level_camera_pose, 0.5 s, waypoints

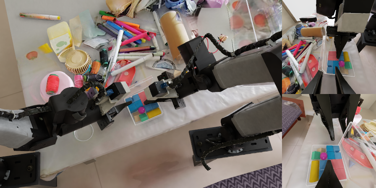R 19 665 246, -83 51 -22, -33 -15 93, 0. L -45 629 243, 75 43 49, 47 16 -87, 30. Camera 700, 0 93 38, 100 0 0
R505666311417551478467485593000 L489657311575543549547516413030

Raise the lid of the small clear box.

R506670312420557482469487594000 L490657310575542551541531414030
